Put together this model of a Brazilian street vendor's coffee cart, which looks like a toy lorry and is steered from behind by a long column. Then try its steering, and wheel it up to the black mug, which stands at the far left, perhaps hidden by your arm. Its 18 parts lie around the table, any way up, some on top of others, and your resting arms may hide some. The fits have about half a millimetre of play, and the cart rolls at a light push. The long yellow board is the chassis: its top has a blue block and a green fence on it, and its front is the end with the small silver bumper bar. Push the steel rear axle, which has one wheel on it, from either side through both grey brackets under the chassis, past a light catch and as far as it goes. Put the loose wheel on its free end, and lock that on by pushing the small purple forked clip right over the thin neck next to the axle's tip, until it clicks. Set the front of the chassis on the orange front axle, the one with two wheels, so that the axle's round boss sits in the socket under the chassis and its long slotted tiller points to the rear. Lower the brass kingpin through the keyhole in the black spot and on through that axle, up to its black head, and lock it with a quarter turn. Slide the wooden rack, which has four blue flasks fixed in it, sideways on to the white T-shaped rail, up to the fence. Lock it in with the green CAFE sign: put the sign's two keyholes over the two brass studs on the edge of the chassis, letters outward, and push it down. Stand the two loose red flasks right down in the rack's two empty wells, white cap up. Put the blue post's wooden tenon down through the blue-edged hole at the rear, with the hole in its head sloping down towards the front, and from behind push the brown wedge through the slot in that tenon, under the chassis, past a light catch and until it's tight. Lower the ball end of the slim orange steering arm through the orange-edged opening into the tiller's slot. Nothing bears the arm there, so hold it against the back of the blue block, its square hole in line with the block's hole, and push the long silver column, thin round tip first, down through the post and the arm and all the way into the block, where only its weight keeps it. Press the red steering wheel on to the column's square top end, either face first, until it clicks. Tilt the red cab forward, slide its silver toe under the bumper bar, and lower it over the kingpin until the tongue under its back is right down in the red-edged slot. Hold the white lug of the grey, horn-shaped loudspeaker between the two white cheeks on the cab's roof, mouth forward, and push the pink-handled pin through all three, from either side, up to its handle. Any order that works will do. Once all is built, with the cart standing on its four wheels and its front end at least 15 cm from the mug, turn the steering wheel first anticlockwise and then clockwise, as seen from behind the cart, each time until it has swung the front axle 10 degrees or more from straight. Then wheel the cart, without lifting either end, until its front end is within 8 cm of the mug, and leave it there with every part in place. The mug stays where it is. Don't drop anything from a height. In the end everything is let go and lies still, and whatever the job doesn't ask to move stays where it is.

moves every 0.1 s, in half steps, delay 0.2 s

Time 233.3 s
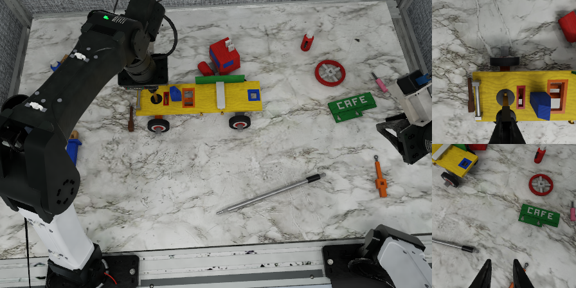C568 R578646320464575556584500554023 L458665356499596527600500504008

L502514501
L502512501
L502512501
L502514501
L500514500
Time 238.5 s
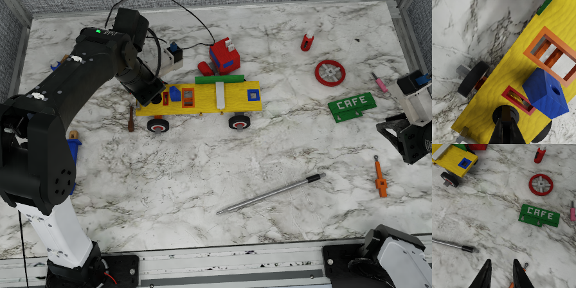C568 R578646320464575556584500554023 L459676356520596518560502420008

L504500496498552499493
L506500496498550499493
L506500496497550501493
L506500496496550500493
L504500496496550498493
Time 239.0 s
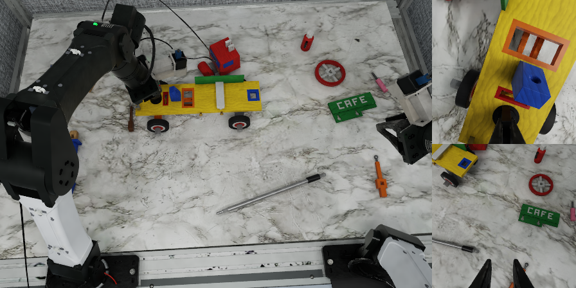C568 R578646320464575556584500554023 L459676355524597511534502406008

L504500497498550499493
L502500496498550499493
L502500496498536499493
L502500496496524498493
L501500498496512498493
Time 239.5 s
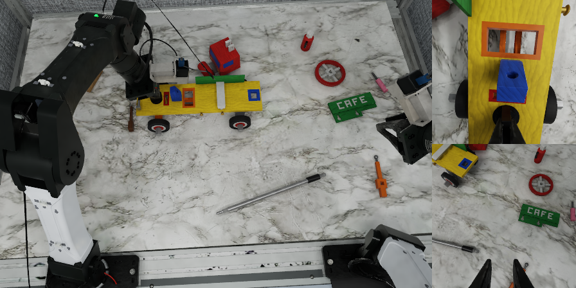C568 R578646320464575556584500554023 L460676355525597504509502400008

L501500498496506498493
hold
hold
hold
hold
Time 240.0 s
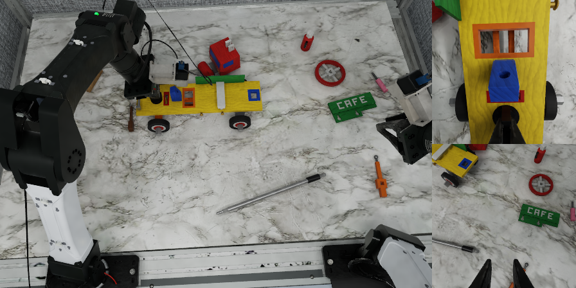C568 R578646320464575556584500554023 L460676355525597502502502400008

hold
hold
hold
L502500501498500499517
L502500501500500500517
L502500501500500500514
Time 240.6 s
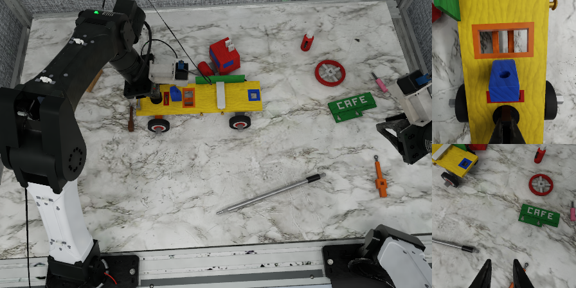C568 R578646320464575556584500554023 L460676355526597501501501400009

hold
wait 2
L495474497
L487448496504498502500
L479426496504496502500
L473414496504492502500
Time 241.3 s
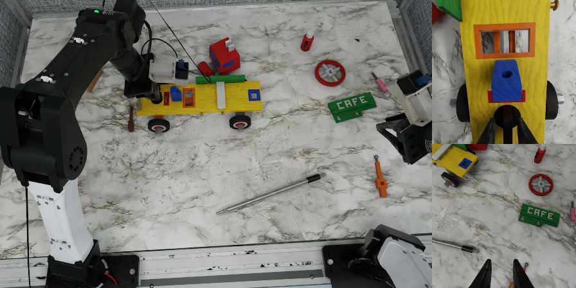C568 R578646320464575556584500554023 L459675356526597501502501400023

L465422498502478505540
L462438501500466509540
L459460502498454513540
L458468508498446513525
L455474513500442513516
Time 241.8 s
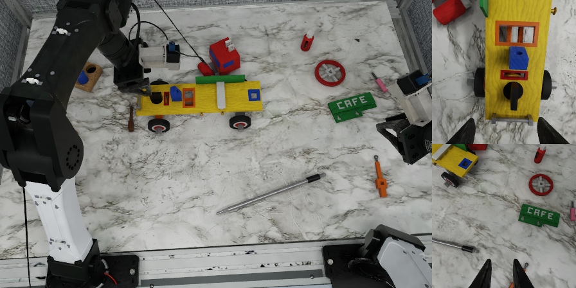C568 R578646320464575556584500554023 L455665357524597504514501401071

L454474520502438514500
L454480522502438514500
L455484522502436514500
L455490522502436514500
L455496522502436514500
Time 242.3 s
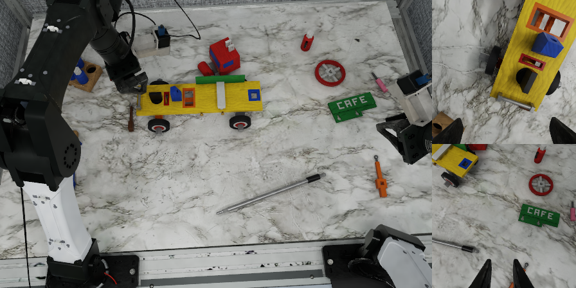C568 R578646320464575556584500554023 L448663360516598509546500411086

L454500524502436514500
L454506526503436513500
L453508528504436513500
L452506530506436514500
L453504532509436513500
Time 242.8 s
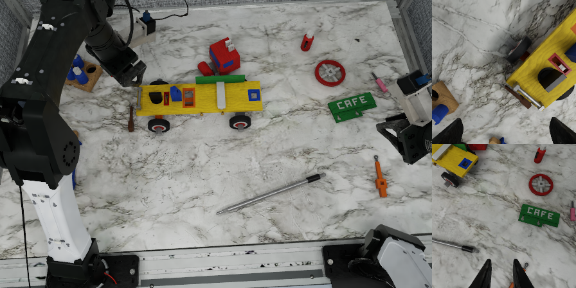C568 R578646320464575556584500554023 L442663363507599512575503434086

L454504535510434512500
L453504532512434513500
L452504534512434513500
L453502532513436513500
L452502534514436512500
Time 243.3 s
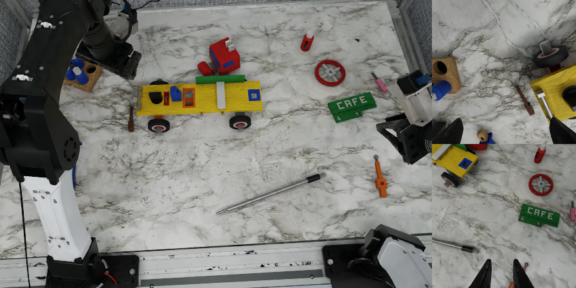C568 R578646320464575556584500554023 L436665366498599514592507461086

L451502531516436512500
L448502532516436512500
L448502532518436513500
L448502532519436512500
L448502532521436512500
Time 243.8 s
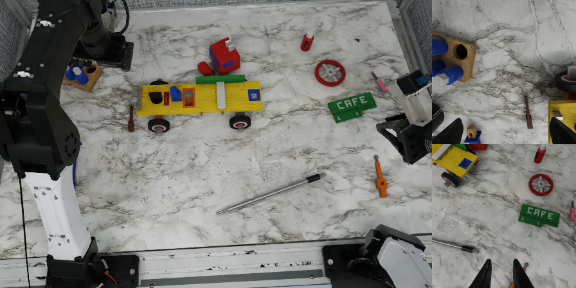C568 R578646320464575556584500554023 L429666370488598517599512500086

L446502531521436512500
L446502531522436513500
L446502531522436513500
L445500531522436513500
L445500531524436514500
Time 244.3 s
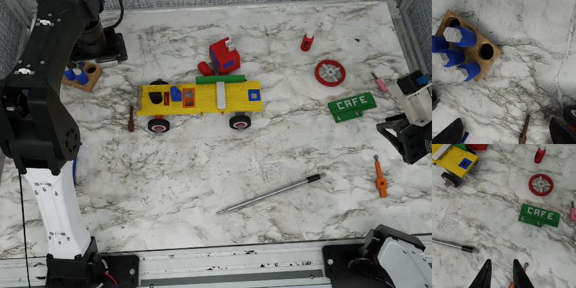C568 R578646320464575556584500554023 L423668374479596518593514535086

L444502528524438514500
L443502525524438514500
L442504527527438513500
L440504526529438514500
L440506526528438516500
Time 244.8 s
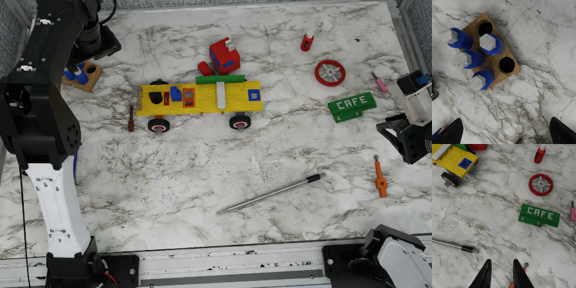C568 R578646320464575556584500554023 L416671377470594519574511566086

L442508522526442515500
L453508519520454514500
L456506516518464513500
L461502516515472514500
L463502515513476513500
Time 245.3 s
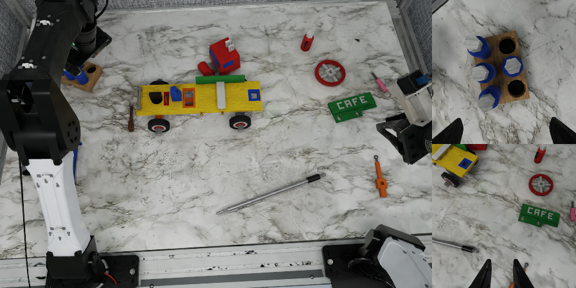C568 R578646320464575556584500554023 L409674380462591518552504586086

L462506513511478514500
L465508512509480513500
L465506512509480513500
L466504510509482513500
L471498510509486513500
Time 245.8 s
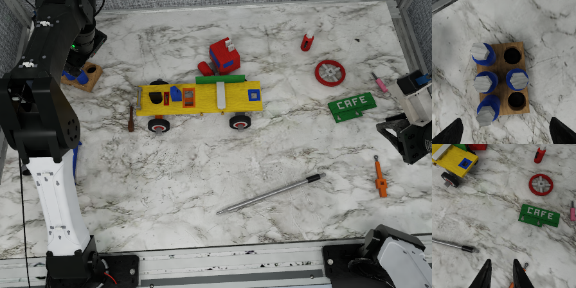C568 R578646320464575556584500554023 L406676381460590518542501591086

L474494507506490514500
L477494506504492513500
L479496503503494513500
L480496504503494513500
L480496504503494513500
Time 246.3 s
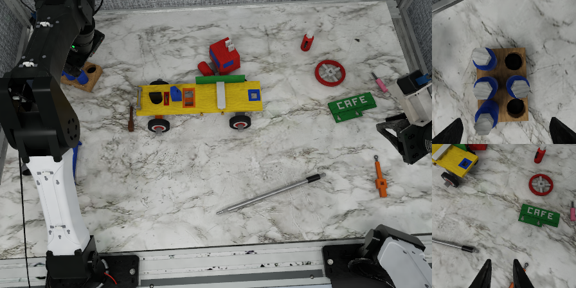C568 R578646320464575556584500554023 L405676382459589519539499592086

L483496503501494512500
L487498503501496507500
L493498501
L496496498
L498496499
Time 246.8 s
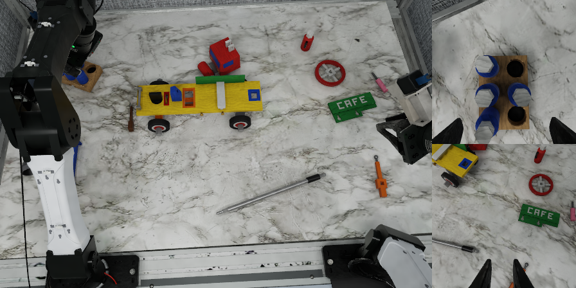C568 R578646320464575556584500554023 L403676382454587518537500593086

hold
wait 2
L492512503
L484524505
L485526504
L486534502
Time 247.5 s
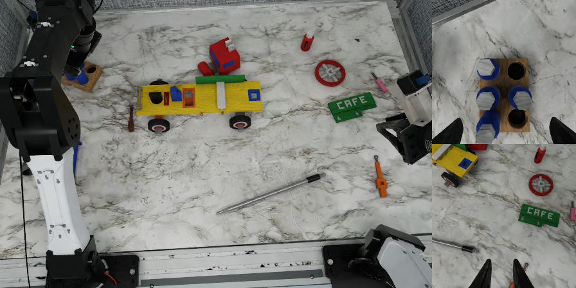C568 R578646320464575556584500554023 L401676383453586519536499593086

L492536503
L494540504
L494540504496504500500
L497536501494504499500
L498536499494504499500
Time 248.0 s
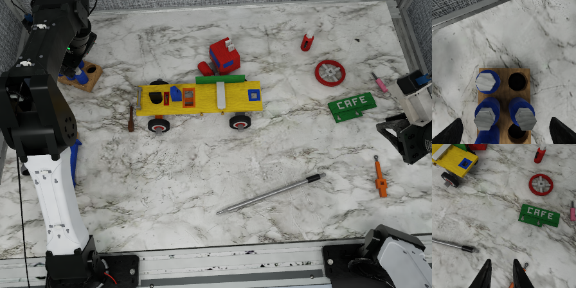C568 R578646320464575556584500554023 L398679384452586520535498594086

L498534499494504499500
L496534500494504499500
L496536500494504499500
L499532497494504499500
L502526496495504497500
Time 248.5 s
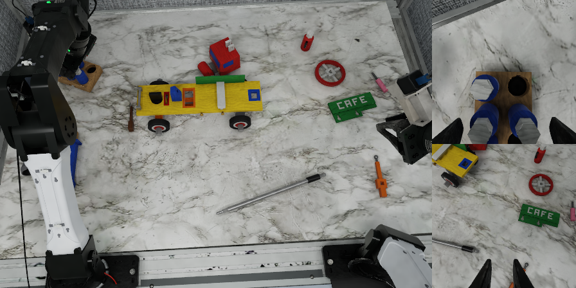C568 R578646320464575556584500554023 L397682385452586520534498594086

L504522496495504497500
L504520496495504497500
L504520496495504497500
L504520496495504497500
L504518496495504497500
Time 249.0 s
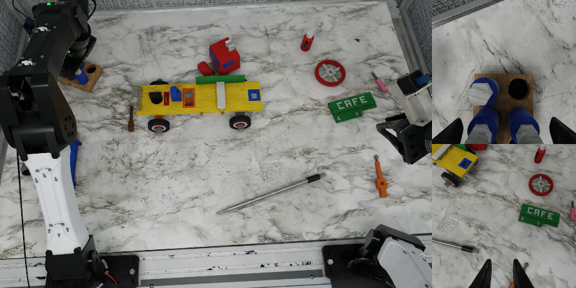C568 R578646320464575556584500554023 L396683385452586520535498594086

L504514497
L503510499
L503506499
hold
hold
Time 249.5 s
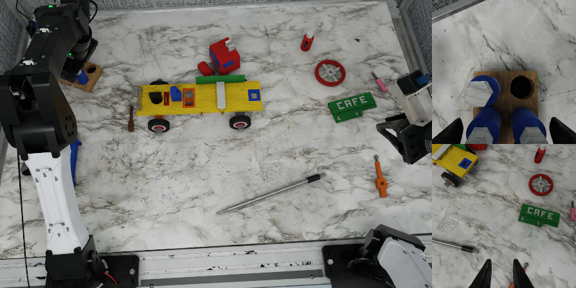C568 R578646320464575556584500554023 L397685384453586518536500593086

hold
hold
L500498500502500501460
L500498500502500501460
L500496500500500500460
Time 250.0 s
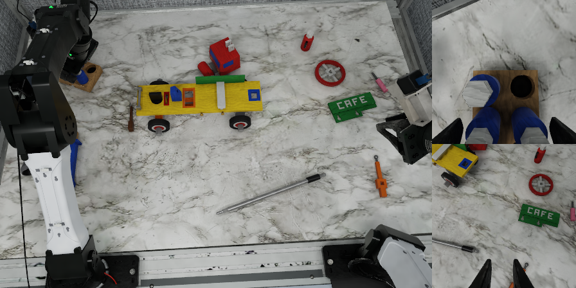C568 R578646320464575556584500554023 L397686384454587518536500593069

L500496500500500500460
L500496500500500500460
L500496500500500500460
L500496500
L500496500
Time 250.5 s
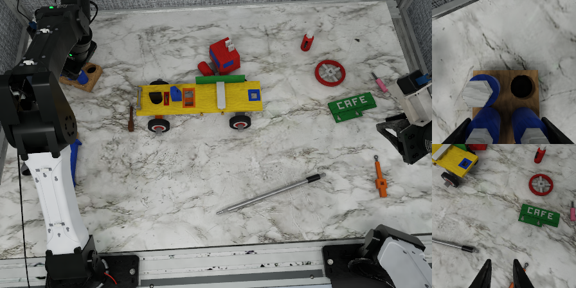C568 R578646320464575556584500554023 L397686384454587518536500593068

L500496500
L500496500
L500496500
L500496500
L500496500
hold
L500496500
L499496502
L499496502
L499496502
L498498504
L498498504
L497498505
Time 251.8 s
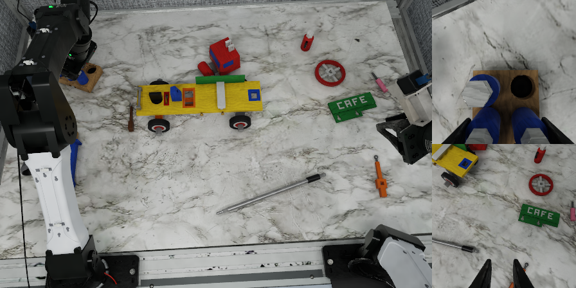C568 R578646320464575556584500554023 L397686384454587518536500593068

L498498504
L498498504
L498498504
L498498504
L498498504
L498498504
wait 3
L500472500
L501444498
L513416496500508500490
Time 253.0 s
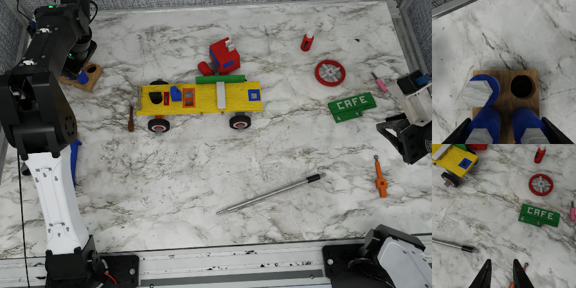C568 R578646320464575556584500554023 L397685384454587518536500593068

L526402488498514499490
L553400475493530496490
L576386469492542494490
L599378467495554493490
L607372468497560492490
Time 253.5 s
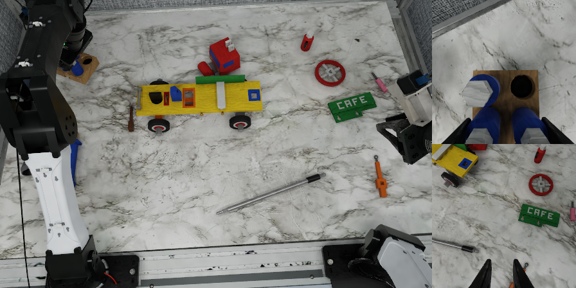C568 R578646320464575556584500554023 L399674384456588519544502590068

L604386467497560492490
L597410459493560492490
L592430454490560493490
L593440452490560493490
L593442452492562494490
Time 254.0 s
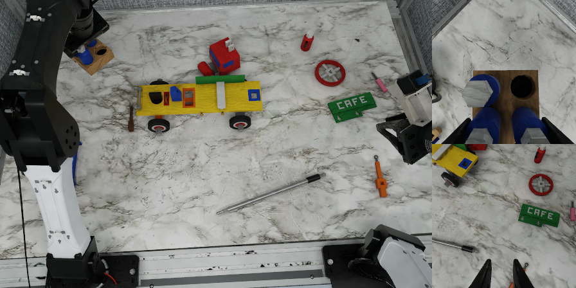C568 R578646320464575556584500554023 L417657381468589531572502570068

L595440453495562493490
L593444452495562493490
L591446452497562492490
L589454451496562494490
L588458448496562494490
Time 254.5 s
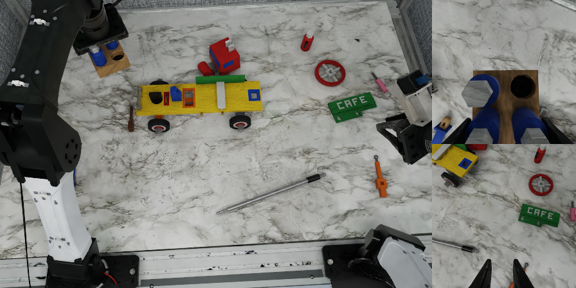C568 R578646320464575556584500554023 L431651375480592535590503544068

L588460450499562493490
L587462447499562493490
L586466449500562491490
L585466451503562490490
L586470449503562490490
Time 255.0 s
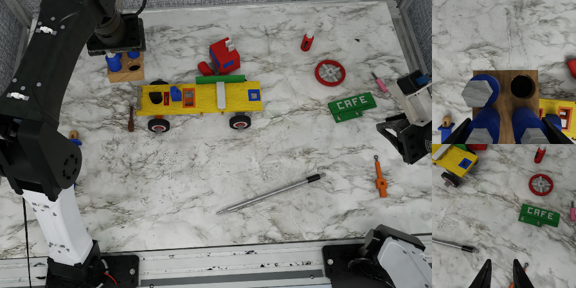C568 R578646320464575556584500554023 L445647368493593535599503510068

L585472451504564491490
L586472453507564490490
L586474453508564488490
L586478453509562487490
L585478455509562487490
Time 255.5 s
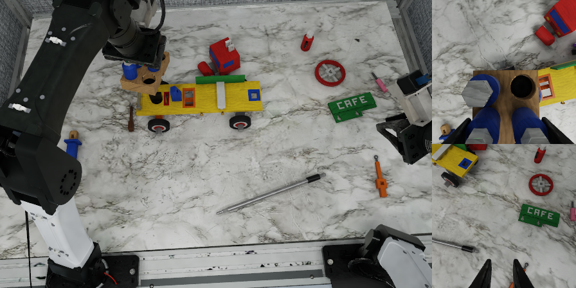C568 R578646320464575556584500554023 L459648360507595532596502471068

L583482454509564487490
L583484454510564485490
L583488450510564485490
L583488450509564482490
L585490451510564480490
